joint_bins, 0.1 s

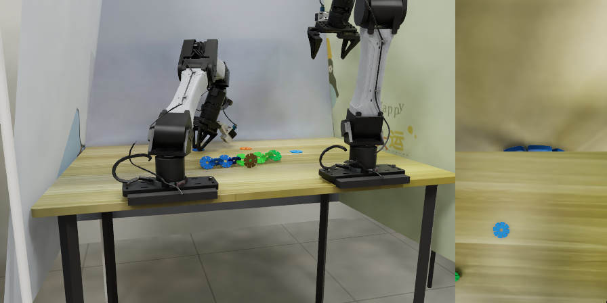R joints -12 78 97 -85 -5 -11, 274 -272 302, 43 0 -90, 0 -100 0, 94. L joints -24 150 133 -87 -18 51, 426 98 14, -9 38 -92, -98 -22 0, 38. Camera -812 306 262, 95 -24 -21, -24 -97 0

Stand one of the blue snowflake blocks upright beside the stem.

128 128 128 128 128 128 255 128 125 130 124 132 125 87
